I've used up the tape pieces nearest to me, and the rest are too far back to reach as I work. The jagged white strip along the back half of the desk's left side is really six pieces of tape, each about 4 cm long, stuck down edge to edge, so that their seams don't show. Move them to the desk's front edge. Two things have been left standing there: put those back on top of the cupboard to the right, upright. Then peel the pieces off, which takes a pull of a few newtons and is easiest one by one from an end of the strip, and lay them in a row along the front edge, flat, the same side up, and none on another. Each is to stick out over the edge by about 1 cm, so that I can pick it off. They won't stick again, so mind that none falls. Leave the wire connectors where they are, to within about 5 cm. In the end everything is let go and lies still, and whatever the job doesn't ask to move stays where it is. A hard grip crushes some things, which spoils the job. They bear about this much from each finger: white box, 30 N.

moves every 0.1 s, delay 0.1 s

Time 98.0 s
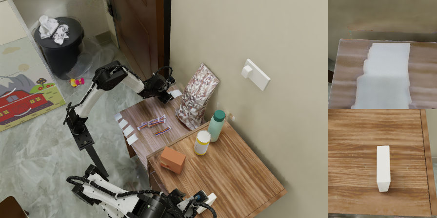C557 R520720298560569540556500417094 L504813483559570540556500417076

L504514505
L500512503498501502500
L497513501498501503500
L496516499498501503500
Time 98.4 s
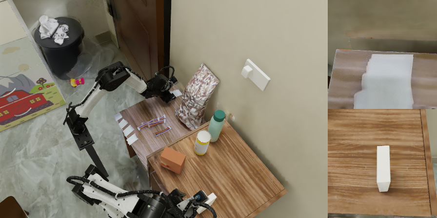C557 R520720298560569540556500417094 L506814485559570540557500418076

L497515498498501503500
L497515498498501503500
L498513499
L499510499
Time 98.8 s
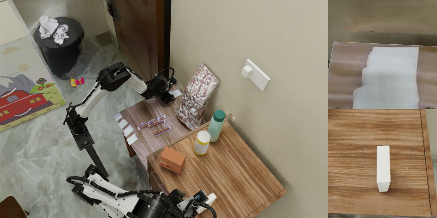C557 R520720298560569540556500417094 L506817485558571540557500418076

L498510498
L497510498
L497510498
L497510498
L497510498
